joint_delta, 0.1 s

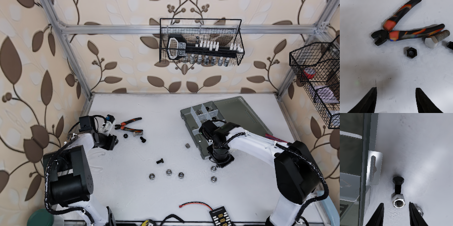R joints 36 104 73 -59 9 95, 276 -138 56, 8 -13 -99, -86 -52 0, 34. L joints 16 97 55 -21 19 32, 384 361 55, 52 -19 -83, -35 -94 0, 54. Camera -121 64 881, 63 2 -78, 1 -100 -1

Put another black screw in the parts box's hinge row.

R500497494503512510501 L500500500500500500499
